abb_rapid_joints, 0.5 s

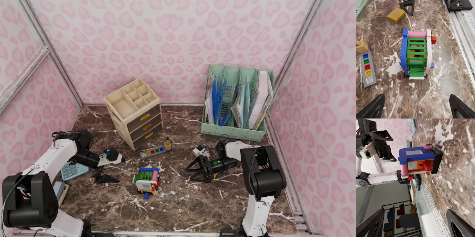R joints 10 110 59 -59 -76 -18, 242 -99 118, -24 95 -22, 0 -23 -97, 95. L joints 5 90 63 -74 49 104, 239 198 158, -6 -76 -64, -100 8 1, 90. Camera -103 -57 912, 63 2 -77, 1 -100 -1
T_ROB_R: MoveAbsJ [10.2,110.3,58.8,-58.7,-76.4,-17.5], vmax, fine, tool0;
T_ROB_R: g_MoveTo 95.1;
T_ROB_L: MoveAbsJ [5.5,89.7,62.5,-73.9,48.9,104.4], vmax, fine, tool0;
T_ROB_L: g_MoveTo 89.6;

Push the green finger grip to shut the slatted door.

Stop;
